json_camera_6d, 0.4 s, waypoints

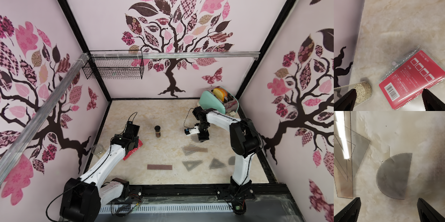R 232 175 935, 2 65 76, -9 -76 65, 78. L -257 178 826, -40 7 91, 91 17 39, 92. Camera 881, -1 -64 -76
{"right": {"position": [0.232, 0.175, 0.935], "rotation": [-0.996, 0.081, -0.042, -0.090, -0.757, 0.647], "gripper": 0.078}, "left": {"position": [-0.257, 0.178, 0.826], "rotation": [0.124, -0.983, 0.133, 0.907, 0.166, 0.386], "gripper": 0.092}}

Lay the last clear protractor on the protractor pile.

{"right": {"position": [0.232, 0.174, 0.934], "rotation": [-0.996, 0.074, -0.041, -0.083, -0.763, 0.641], "gripper": 0.078}, "left": {"position": [-0.262, 0.140, 0.835], "rotation": [-0.006, -0.987, 0.158, 0.985, 0.022, 0.173], "gripper": 0.092}}
